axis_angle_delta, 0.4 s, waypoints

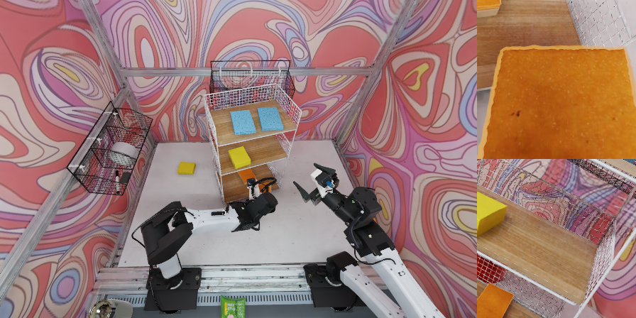R 250 -177 333, 84 54 -3, 51 -77 39, 90. L 275 -52 123, 72 -34 -61, -4 -89 45, 56. Camera -132 57 884, 64 -1 -77, -1 -100 0

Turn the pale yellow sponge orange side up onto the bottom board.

right position: -0.6 -4.3 1.6; rotation: 0.31 0.75 -0.58 26.4; gripper: 9.1
left position: 10.0 -3.0 -7.0; rotation: 0.91 -0.32 0.25 28.5; gripper: 1.6
